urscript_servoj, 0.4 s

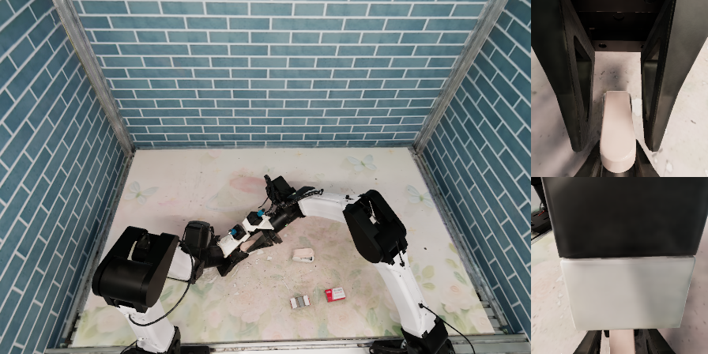R joints 37 137 97 -31 -63 -69, 297 111 49, -43 80 -42, 88 47 0, 37. L joints -13 99 23 30 38 32, 288 127 14, 39 -73 -56, -88 -48 1, 26. Camera -142 87 880, 64 -3 -77, -3 -100 2
servoj([0.6514, 2.3872, 1.6956, -0.5422, -1.1038, -1.2047]) # right
rq_move(154) # right
servoj([-0.2300, 1.7226, 0.3985, 0.5241, 0.6679, 0.5507]) # left
rq_move(183) # left

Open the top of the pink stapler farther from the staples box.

servoj([0.6519, 2.3864, 1.6931, -0.5431, -1.1019, -1.2074]) # right
rq_move(168) # right
rq_move(191) # left
